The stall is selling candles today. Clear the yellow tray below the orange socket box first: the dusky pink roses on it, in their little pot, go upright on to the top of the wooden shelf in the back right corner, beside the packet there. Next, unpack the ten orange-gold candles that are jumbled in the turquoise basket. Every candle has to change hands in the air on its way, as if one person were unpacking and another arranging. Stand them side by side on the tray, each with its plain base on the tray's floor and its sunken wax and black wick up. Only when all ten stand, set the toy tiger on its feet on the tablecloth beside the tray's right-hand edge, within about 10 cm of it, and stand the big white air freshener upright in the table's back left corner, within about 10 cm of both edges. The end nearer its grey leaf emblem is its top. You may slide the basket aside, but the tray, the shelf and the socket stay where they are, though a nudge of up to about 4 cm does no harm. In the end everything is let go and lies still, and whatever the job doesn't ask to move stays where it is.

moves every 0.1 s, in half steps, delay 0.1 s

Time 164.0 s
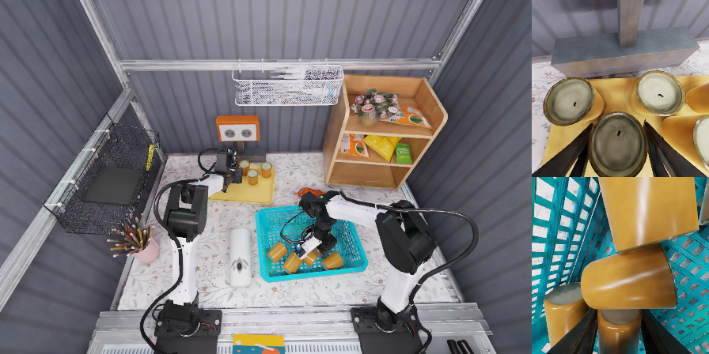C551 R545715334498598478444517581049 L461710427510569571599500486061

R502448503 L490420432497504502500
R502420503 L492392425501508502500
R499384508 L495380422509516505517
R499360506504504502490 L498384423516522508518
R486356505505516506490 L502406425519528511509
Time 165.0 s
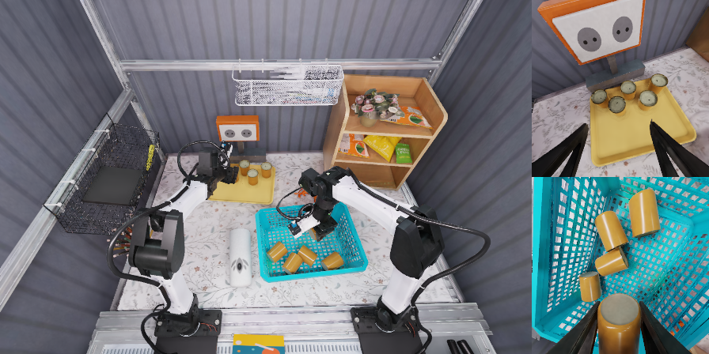C551 R538690339488598481457512590049 L461676407522555581593513466078

R440462524500542523490 L509438453528526514500
R426456535499548528490 L508438435531528517500
R417456539499550531490 L510426431536530517500
R411456539496550534490 L513420432540530519500
R410452537493550536490 L513426432540530519500
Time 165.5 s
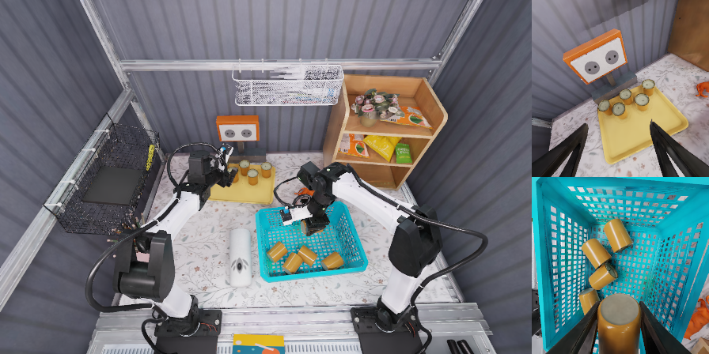C551 R530686343475595484481511597049 L462663399530542586585528456078

R408446538491548537490 L512436430540528522500
R407440540489548539490 L512444430538526523500
R405434538488546540490 L512450427538526523500
R404430536485544542490 L514452426540524522500
R405424534483542543490 L512458425540524522500
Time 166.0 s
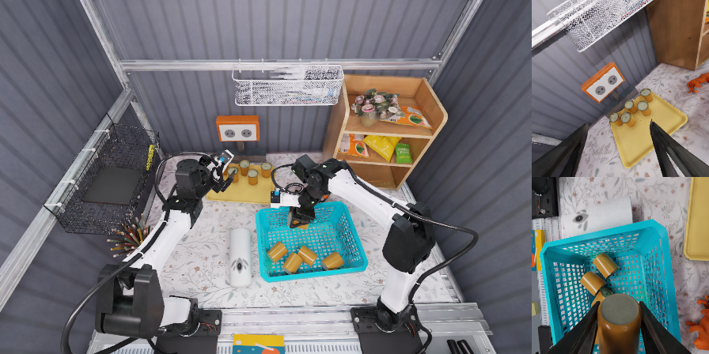C551 R518681348457589487508518598049 L463650387540524588573550453078

R405420534482542545490 L512460425541522524500
R406414532480540546490 L511464426540522525500
R406408530478536547490 L512468425540520525500
R408402528477534548490 L512476425540518525500
R410398527475532550490 L512482425540518525500
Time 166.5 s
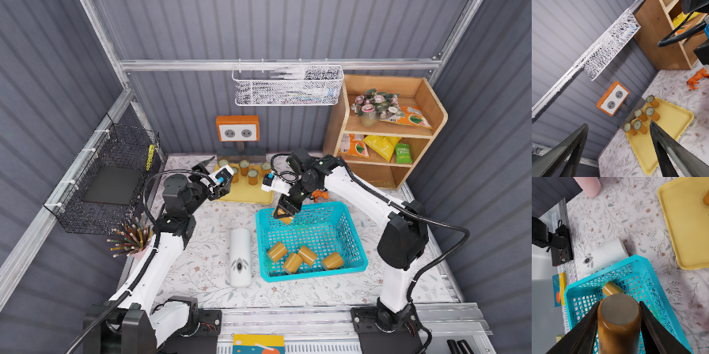C551 R506674353440579489528534590049 L465640374548507587559571461078

R412394523472528549490 L512488425540516525500
R412388520471524551490 L511490426541516527500
R415382518468520550490 L514494426541514527500
R419378513468518550490 L512496427540512525500
R422374507465514550490 L513502429540512525500
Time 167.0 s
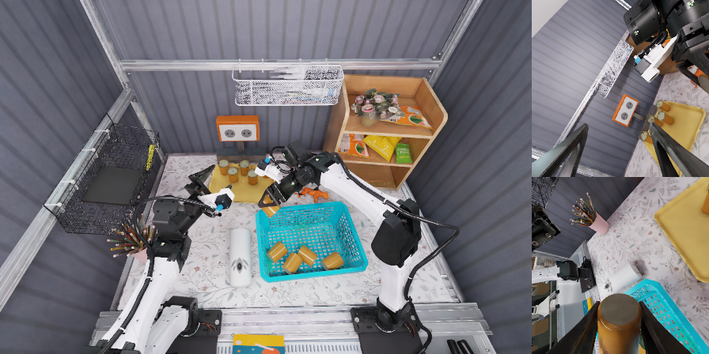C551 R494664357424564488537558573049 L466635360556492582544587478078

R428372502464510548490 L512508430538510526500
R432368497464506548490 L511514433538510526500
R437366493463502547490 L511516433538508526500
R443364489463498544490 L511522436537508525500
R448364485465494543490 L512524440535506526500
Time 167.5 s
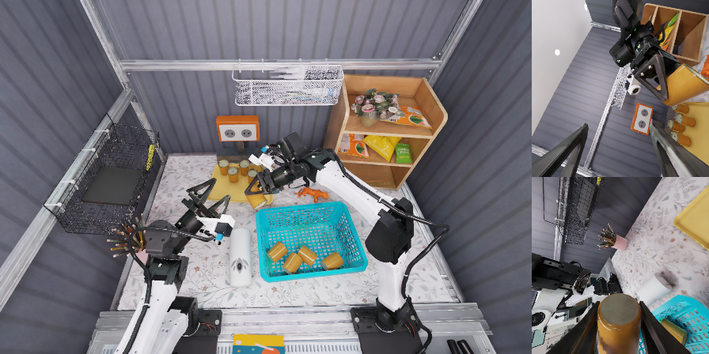C551 R484652357413546482533581548049 L468632346563479575529596503078

R461384485477494536490 L509526460523504517500
R471394482480490533490 L512526463523504517500
R474400482485490529490 L511534466521504517500
R478406484492490529490 L509534470517504515500
R482414486498490527490 L516526485511504511500
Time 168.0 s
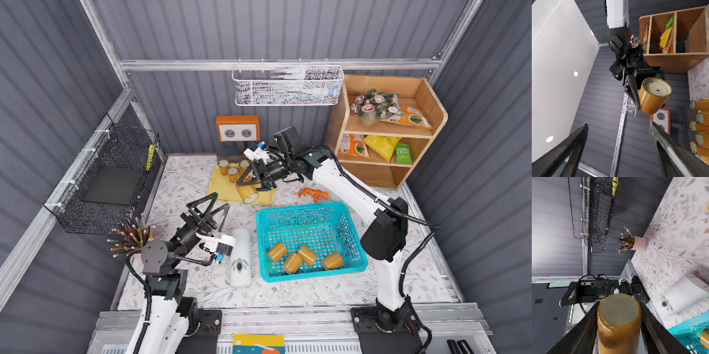C551 R479642356409532475525593528049 L470632337568470567518595524078

R486420485504490525490 L521524501506502508500
R487424487506490524490 L522526508
R487426487510490523490 L518526516498498504500
R489430489513490523490 L507524515496494501500
R489434489514492522490 L503520518494494499500
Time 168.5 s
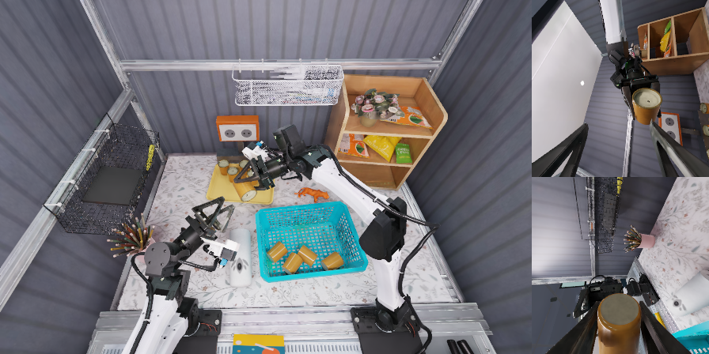C551 R478639356408528472522595520049 L474632335571468562513594532078

R491438489514492522490 L506516518493496498500
R491440489516492521490 L509516521493496498500
R493440491516492521490 L506514518493496498500
R493442491516492521490 L501508512496496498500
R493442491516492521490 L496502505498496497500
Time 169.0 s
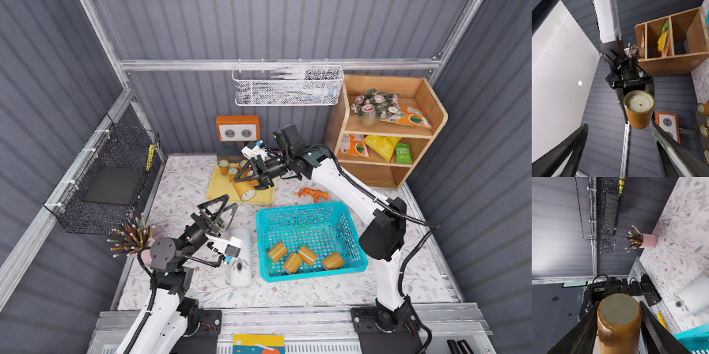C551 R478638356408527472522596520049 L475633338571470563513594531078

R493442491518492519490 L497502502
R493444491518492519490 L496504505495496496500
R493444491518492519490 L496504505495496496500
R493444491518492519490 L498506504495496496500
R493444491518492519490 L498508504495498496500
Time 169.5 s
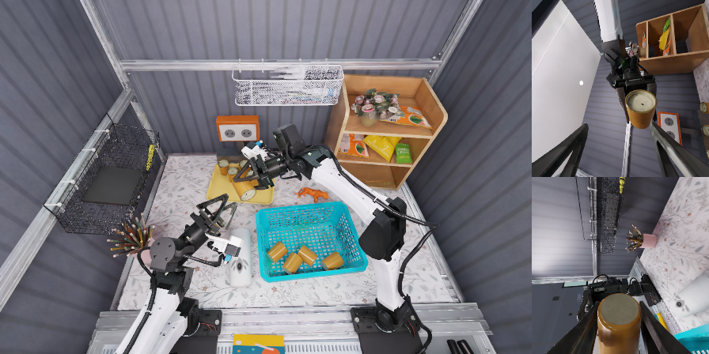C551 R478638356408526471521596520049 L475633338571469563513594532078

R493444491518492519490 L498508504495498496500
R494448492516494518490 L498508504493498498500
R495460494513496513490 L498510504493498498500
R498474497509498508490 L498510504493498498500
R502480499506500505490 L498512504493498498500
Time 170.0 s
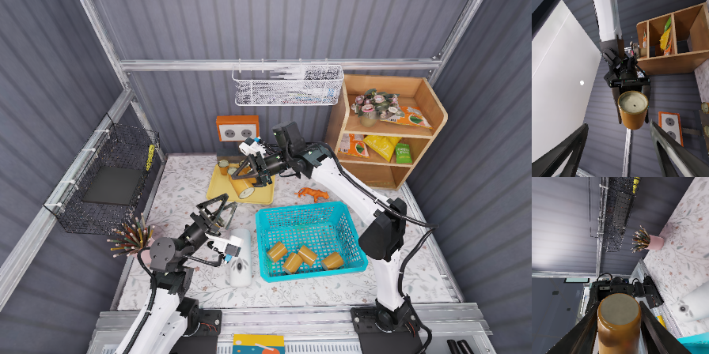C551 R477633355407522470515596524049 L475632338571468563513594532078

R500484500506500505490 L498512504493498498500
R500486500505500506490 L498512504493498498500
R500486500506500505490 L498512504493498498500
R502486499504500505490 L498512504493498498500
R502490499 L498512504493498498500
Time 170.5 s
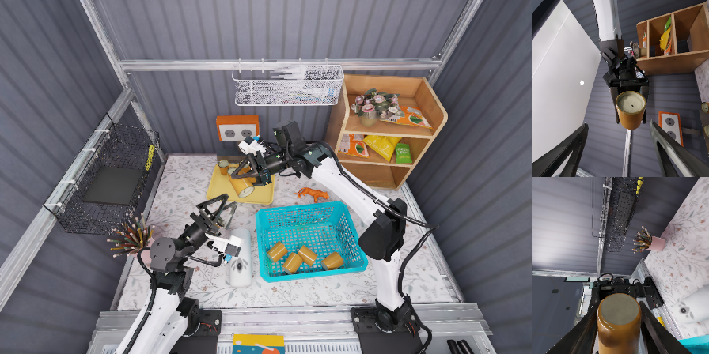C551 R476632355407521470514596526049 L475632338571468563513594532078

R502490499 L500512503493498498500
R503490500 L500512503494500499500
R503492500 L500512503
R503492500 L500512503
R503492500 L501512504
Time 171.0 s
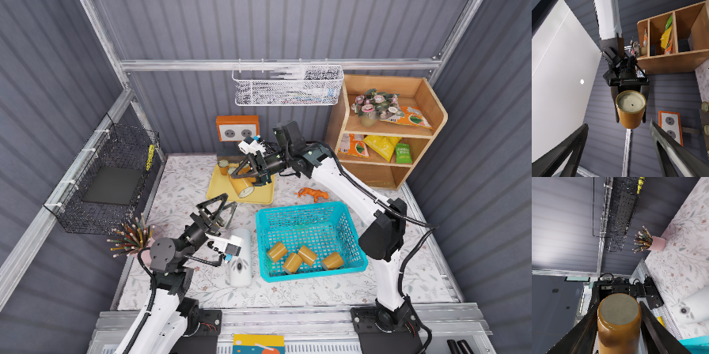C551 R476632355407521469513596526049 L475632338570468564513594532078

R503492500 L500512503
R503492500 L500512503
R503492500 L500512503
R503494500 L502512503
R502496499 L502512503
R503496498 L500512503
R503496498 L500512503
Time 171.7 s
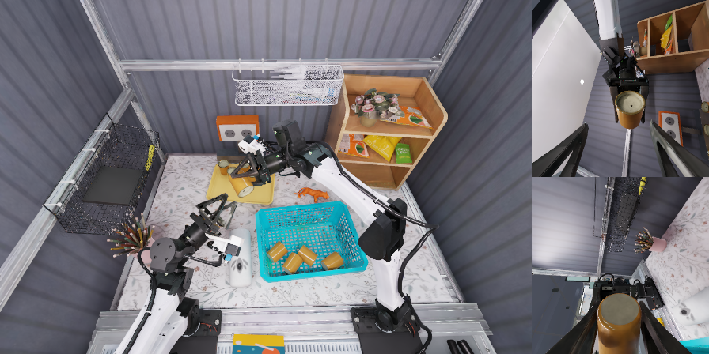C551 R476632355407520469512596527049 L475632338570468564513594532078

R503498498 L506516508494502499500
R503498498 L511520511493506498500
R503498498 L524518524493508498500
R503496498 L533514530493508498500
R503498498 L531504524496508495500
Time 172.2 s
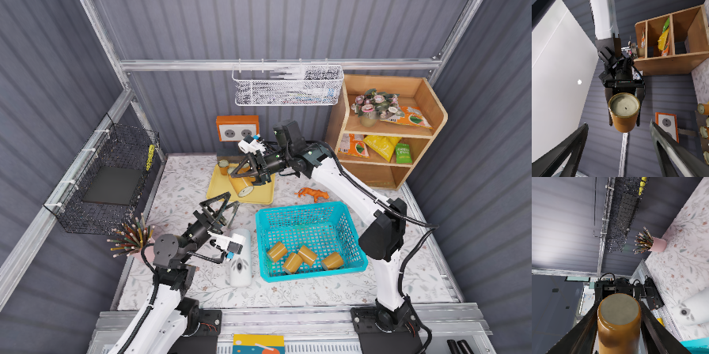C551 R476632355407520469512596527049 L476634340571470564513594530078

R503498498 L523484517504502495500
R503496498 L515466513509500493500
R502498496 L515464509511500494500
R502498496 L511470511509500495500
R502498496 L509476508508498497500
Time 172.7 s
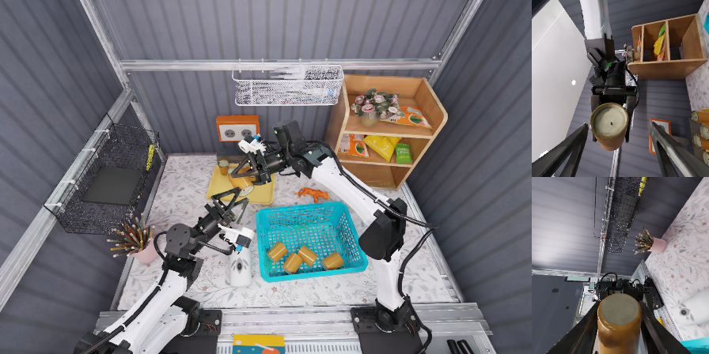C551 R476631355407520470512596527049 L483637345573473563515596524078

R502496496 L511476507506500498500
R502498496 L511476507506500498500
R502498496 L511478511507500499500
R502498496 L509484508507500499500
R502498496 L505486504507498499500
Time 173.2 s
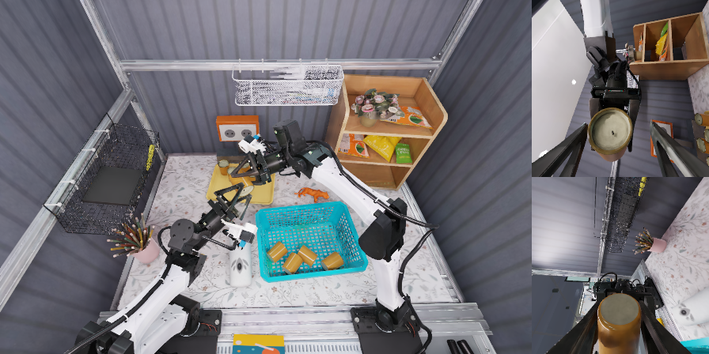C551 R476631355407520470512596527049 L485635348573473563516596524078

R502498496 L502484496507500499500
R502498496 L501482494509500498500
R502496496 L499482496507500499500
R502492496 L499482496507500499500
R502492496 L499482496507500499500
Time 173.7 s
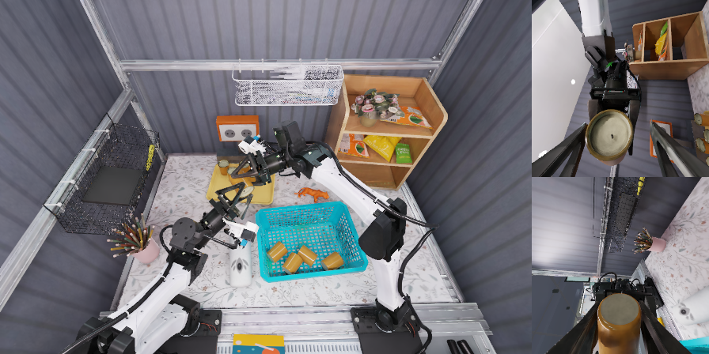C551 R476632355407521470513596526049 L485635348572473563515596524078

R502492496 L499482496507500499500
R503492498 L499482496507500499500
R503490498 L499484496507500499500
R503490498 L500490497
R503490498 L500494497
R503490498 L500496497
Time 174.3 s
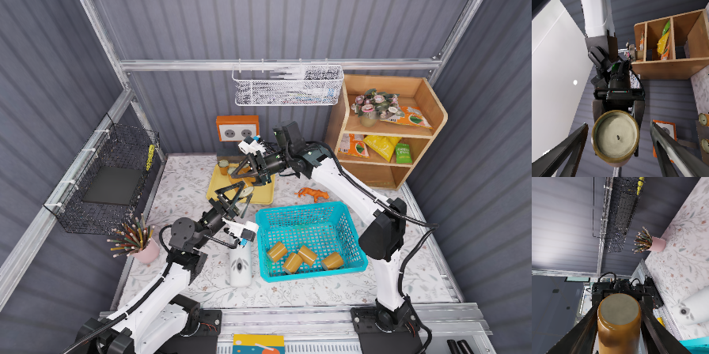C551 R476632355407521469513596526049 L485634348572471563515595526078

R503490498 L500496497
R503490498 L500496497
R503490498 L500496497
R503490498 L500496497
R503490498 L500496497
R503490498
R503490498
R503490498
R503492498
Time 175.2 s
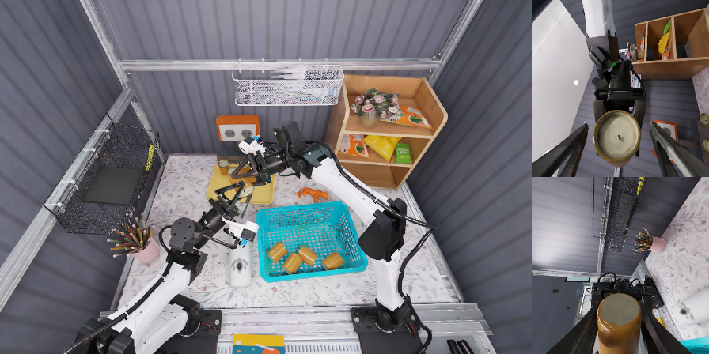C551 R476632355407521470513596526049 L485633348572471563515595527078

R502494499
hold
hold
hold
hold
R501500502 L500502500500500500460
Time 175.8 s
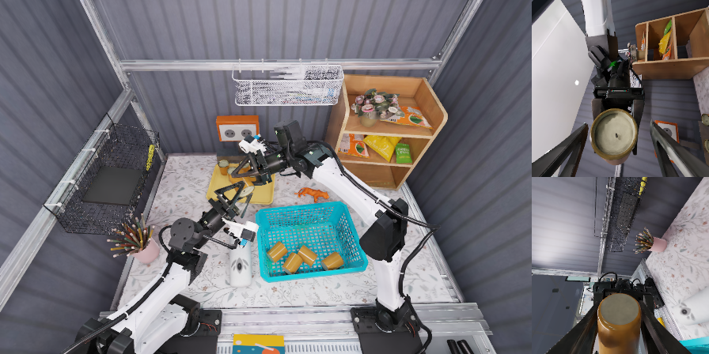C551 R477631355407520470512596527049 L485633348572470563516595527078

R503498500 L501502502500500500460
L501502502500500500460
L502510503496502501460
R502496499 L502510503496502501460
L502510503496502501460
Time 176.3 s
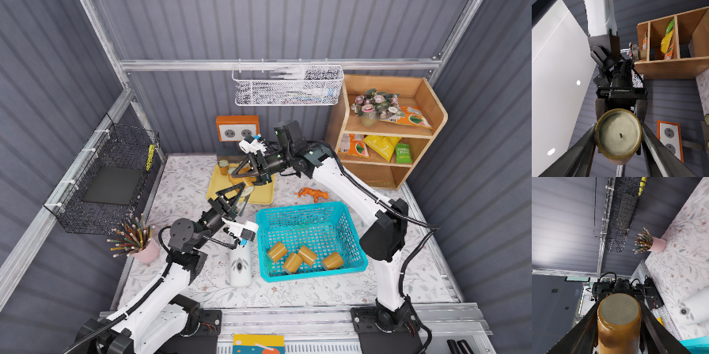C551 R477631355407521470512595527049 L485632347572469562516594529051

R503498500498500501524 L502510503
R502498499498500501524 L502510503
R502498499498500501522 L502508503
L501508502
R498512504
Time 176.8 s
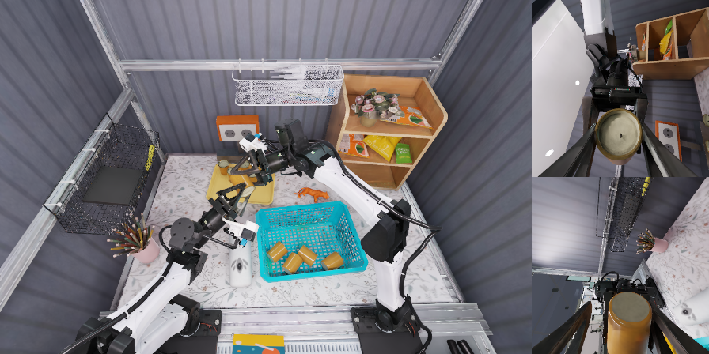C551 R477629354407520470511595527072 L485633348572470562516595528051

R498514504 L500504500
R498514504
R498514504 L500504500
R498514504 L500504500
R515510509 L498504501
R531506514
R556508523501502494500 L488508491
R578510528504504492500 L475512481
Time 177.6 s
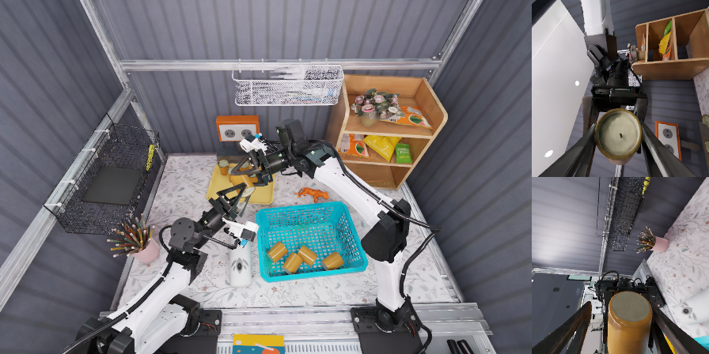C551 R478629354407519469511596527072 L486633347573470562516595527051

R574538521510510480493 L470518498485498491490
R562562505515514471493 L472522519473496485490
R538562493515510473500 L484522528472496484490
R533582487516510465500 L483526541465494481490
R532600493518510458500 L478520550464492477490
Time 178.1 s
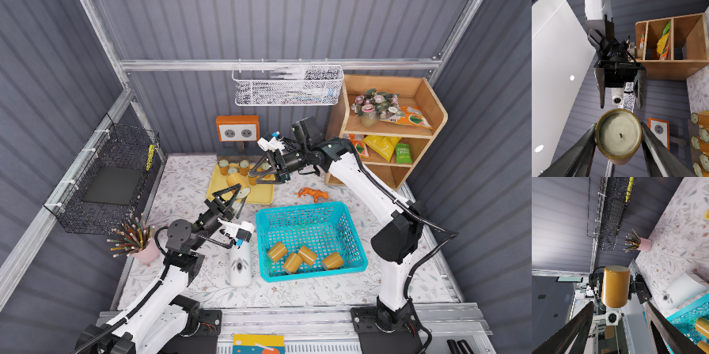C551 R490633357407528476520593531066 L482635348571472565519596520051

R529600495513510462500 L478512547470490478490
R534600489515506458500 L475506552470488475490
R542600485517504457500 L475498552472486474490
R541586484517502459500 L476494547476488476490
R550590479515500458500 L472498549475486474490
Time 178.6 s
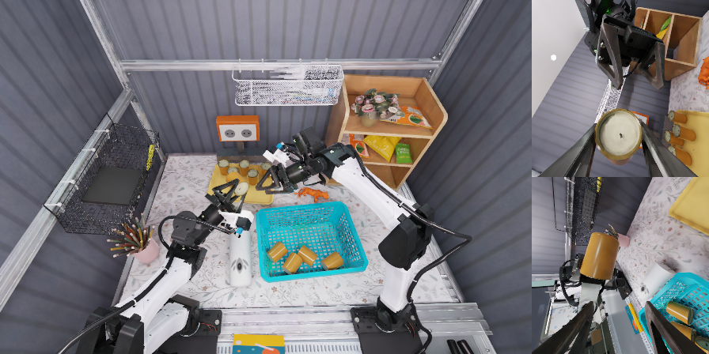C551 R496647354414549485540582540066 L480642357565481573530595498051

R554592475516498455500 L471502551474486472490
R553586477512496457500 L473502546476486473490
R558586473513494455500 L471504551476484473490
R564586471513490455500 L471504551475484471490
R562582469510490457500 L470498546479484473490
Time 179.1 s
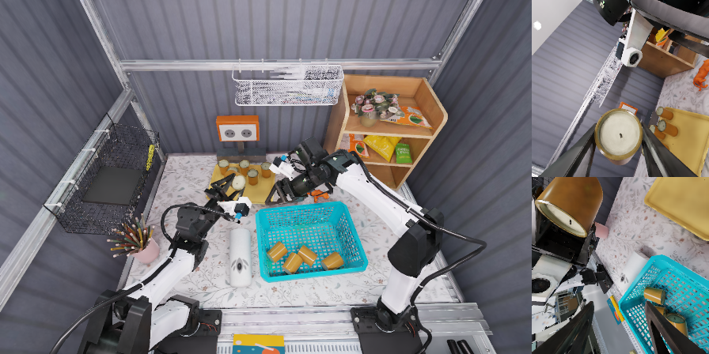C551 R504658350426567490555568548066 L477646366558487580543589483051

R569578464510488454500 L468502547478484472490
R573578464510486454500 L467506549478484469490
R569572464507486457500 L470504546481484472490
R576572461507482454500 L467508546479482470490
R581572460506480452500 L466504547480482468490
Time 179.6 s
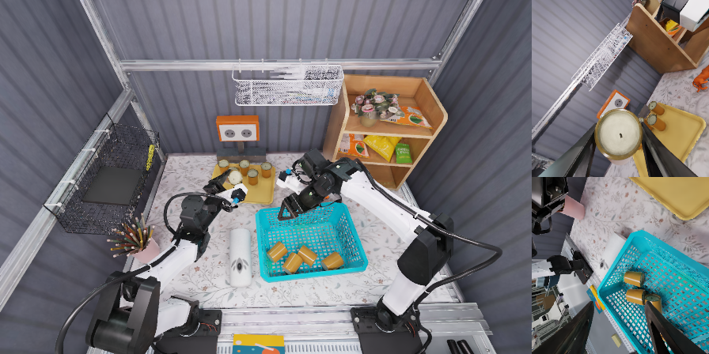C551 R514668344442581492564551557066 L473652375550494587557578472051

R577566458503482455500 L468500543484484472490
R582562456502480453500 L464508545482482471490
R588560454500476452500 L464512545481480469490
R581556457498478456500 L466510541485482471490
R587556453497476454500 L463514544484480469490
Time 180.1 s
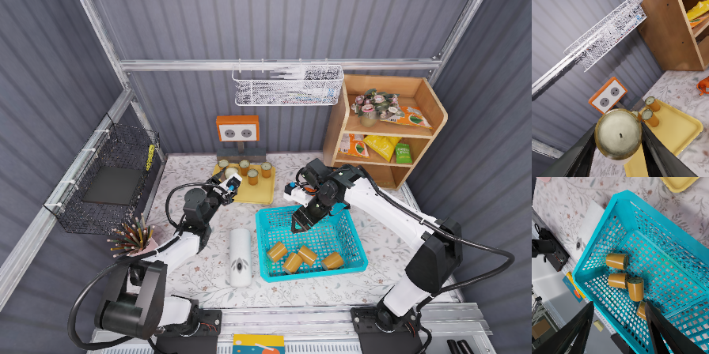C551 R526676338461592492566534567066 L468657382541501591571563467051

R592558449498474451500 L462514545483478468490
R583552453496476455500 L465506540488480471490
R567564458495480461500 L460514543485478468490
R553578464493482468500 L454522546483476465490
R541582468492488473500 L448532553482472461490
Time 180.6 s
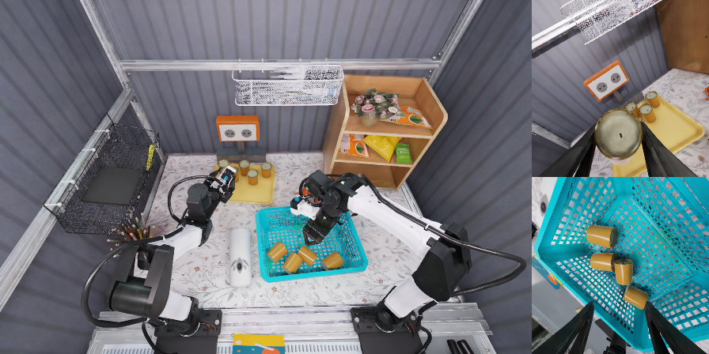C551 R536683332479597491563521575066 L463664390531509595583545468051

R527570479495492481500 L445538553481468459490
R517544492497494487500 L445540550481466456490
R515526493499496488500 L444536549484466457490
R517518492496496488500 L444540549485466458490
R521518488495496486500 L444546549488466461490
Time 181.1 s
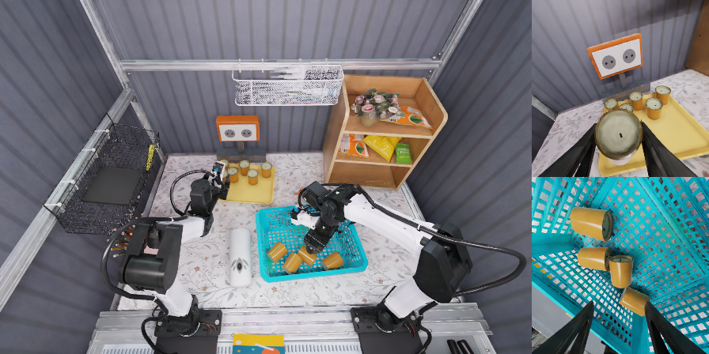C551 R538691330482598490561519577066 L455677399517520597596520479051

R522518486493496485500 L454538538491472469490
R523518484491496485500 L464542538497478477490
R525518483491496485500 L472536539502482483490
R525518483491496485500 L476534544506486485490
R525518483491496485500 L480512536510488490490
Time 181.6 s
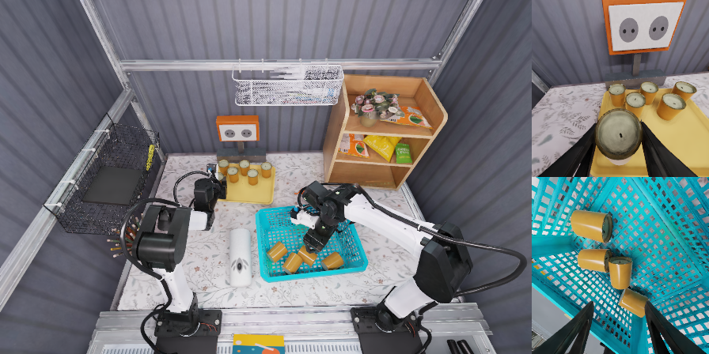C551 R537691331482598491561518577066 L449690404508529595599504491051

R525518483491496485500 L483496533515492493490
R525518483491496485500 L487484533518494497490
R524518482491498485500 L490486533519494498490
R525518483491498485500 L489490529514496499490
R522518483491498485500 L488488524514496499490
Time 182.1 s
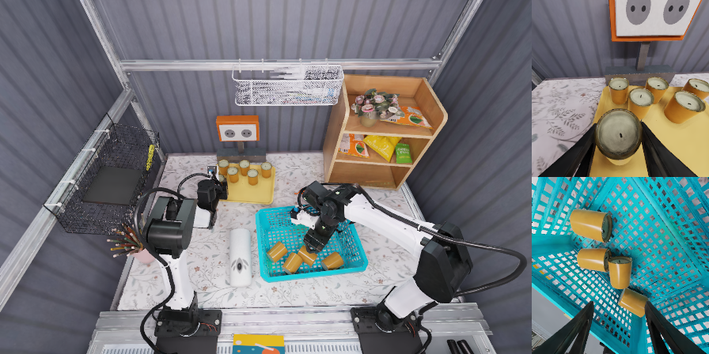C551 R538691331483598491561518577066 L448699409506531595600500494051

R521518484492498486500 L490484523514496499490
R519518482490498487500 L489484521514496499490
R519518482490498487500 L489486521514496499490
R519516482490498487500 L489488521513496500490
R519516482490498487500 L489484519513496500490
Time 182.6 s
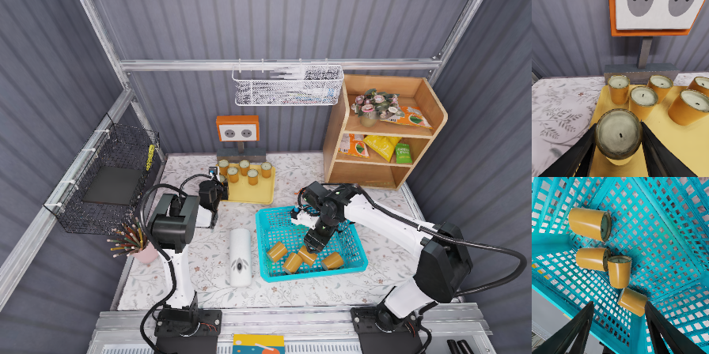C551 R538691331483598491561517577066 L448702411506530595600500494051

R518516484490498487500 L489478516513496500490
R519516482490498487500 L488474514513496500490
R518516484490498487500 L488474514513496500490
R518516484490498487500 L487476513512496499490
R518516484490498487500 L489476511512496499490
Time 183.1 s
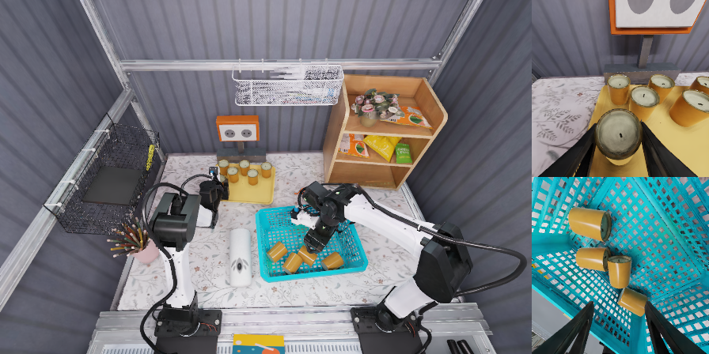C551 R538691331483598491561517577066 L448702412506529595600500494051

R518516484490498487500 L489478511510496500490
R518516484490498487500 L489478511510496500490
R516516485491498489500 L489478511510496500490
R513514490493498491500 L489478511510496500490
R508512494495498494500 L489478511510496500490
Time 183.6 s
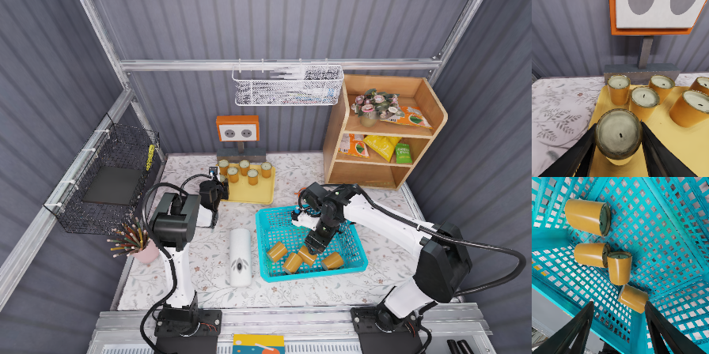C551 R539692329486598489561517577066 L448702412506529595600500494051

R505510496 L489478511510496500490
R503508498 L490480510510496500490
R503508498 L492486506507498499490
R503510498 L497494502
R503508498
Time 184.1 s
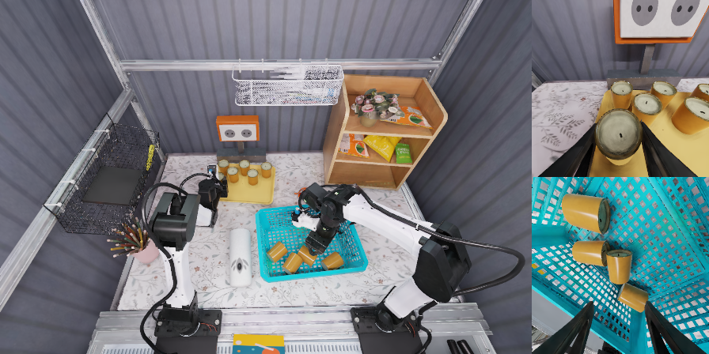C551 R540692329487599489561517578066 L447700413504526597600500496051

R503508498
R503508498
R503508498
R503508498
R503508498
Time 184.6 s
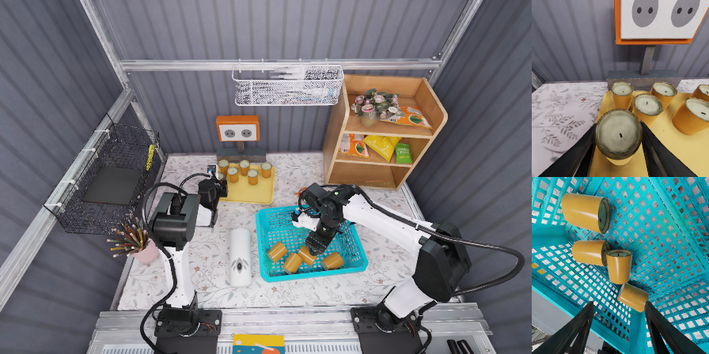C551 R540692329488599488561517578066 L447699413504525597600500496051

R503506498
R502504499
hold
hold
R500516497496500495500 L501512504
R498530494493498491500 L501524512
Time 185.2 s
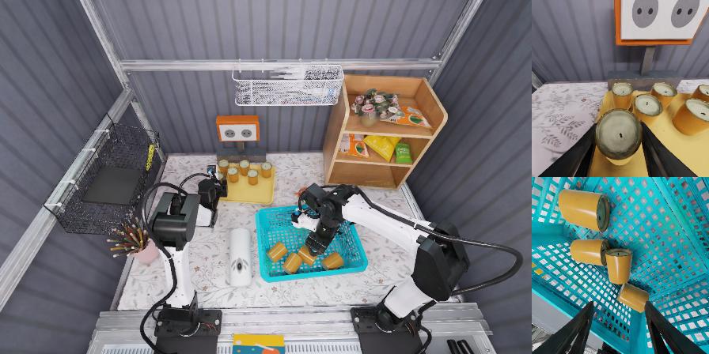C551 R540693329488599488561517578066 L447699413504525597600500496051

R497556490488498484500 L501532514
R495574486485496481500 L502532516
R496578488488498484500 L501520514500500500490
R494572492494500489500 L501510514
R492554496 L501510507
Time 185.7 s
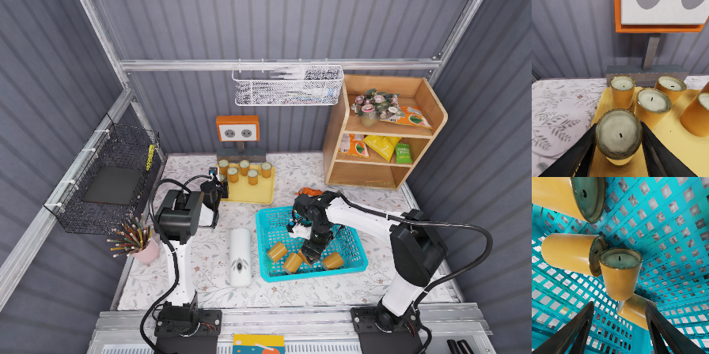C551 R540706326500597478559518579066 L447705416504525597600500496051

R490544500 L501512502
R490536503504506502500 L502510499496500501514
R491532505504506502500 L502510499496500501510
R492520506504504502500 L502510499496500501508
R492510506 L500514497
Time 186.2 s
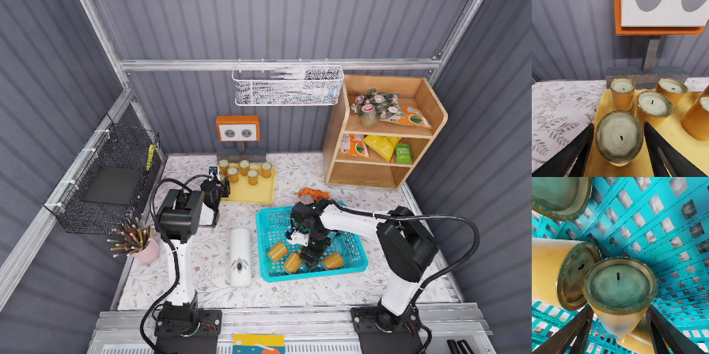C551 R540714324502597477560517578066 L447705417504524597600500496061

R494504505501504502460 L499516496493500501500
R497502502501504502460 L499518496493500501500
R498502501500504500460 L501518494493500501500
R498502501500504500460 L501518494493500501500
R498502501500504500460 L501518494493500501500
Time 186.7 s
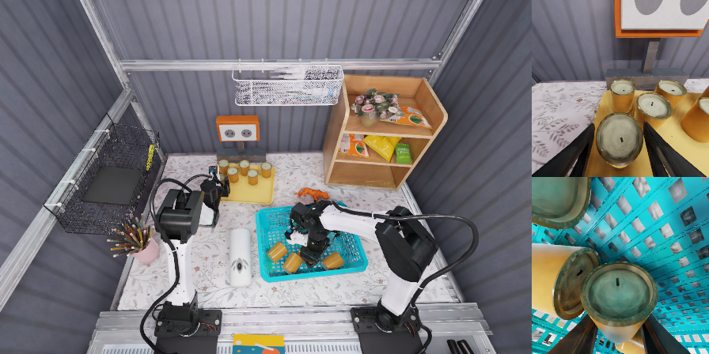C551 R539715325501598478559517579048 L447704417504523597600500496060

L500510487493500501500
L500500477493500501500
R498486501 L499482463493500501500
R498470501 L499464450493500501500
R498440501 L512432437498506497500
R497412502 L526418432501514494500
R492390506 L541434435501522492518
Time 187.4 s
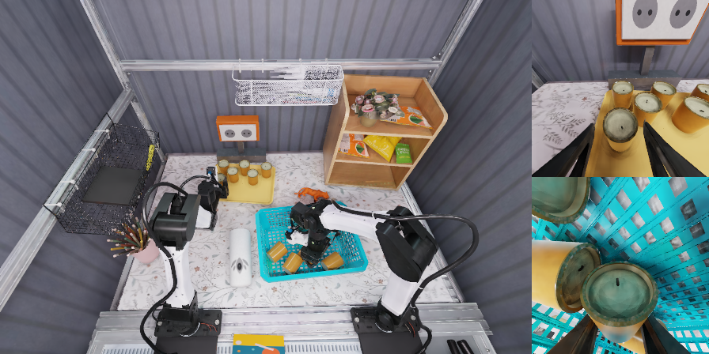C551 R539713325502597477561517578048 L447697411505522597600499496060

R492378503503500508490 L553456444500526490518
R498376497501498507490 L559476452497530490510
R489384493498492520490 L572476446497536487500
R478394494495484532490 L583462441502544486500
R466418499495478542490 L587450435505546484500
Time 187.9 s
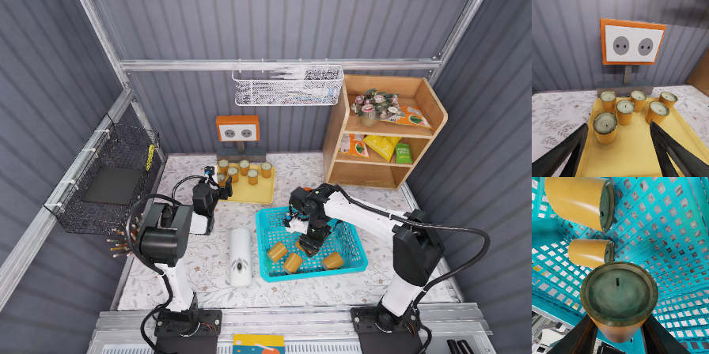C551 R536695327498598478559518579048 L453687403519517597598493482078

R458436505498476550490 L587448433508548484500
R466452506500480543490 L568462444504538489500
R460454511503480546490 L567466440504538489500
R454450518508478552490 L568464434504540489500
R456450519508482547490 L559470439504534492500
